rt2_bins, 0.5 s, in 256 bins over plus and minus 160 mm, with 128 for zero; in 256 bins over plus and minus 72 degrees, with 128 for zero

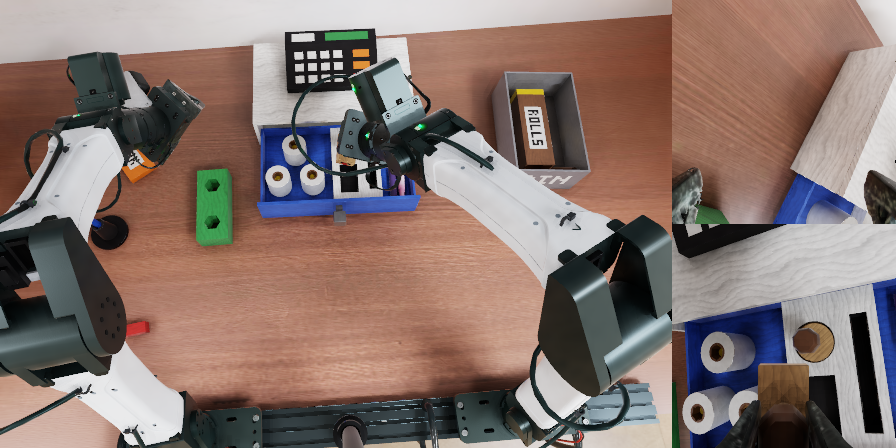R 436 -26 148, 52 26 -81, -11 -92 -37, 20. L 504 262 124, 58 -27 -77, 46 -68 58, 74. Camera 72 30 786, 32 -2 -95, -7 -100 0

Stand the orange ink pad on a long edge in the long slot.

0 112 140 94 108 138 135 255 99 202 100 159 165 133 56
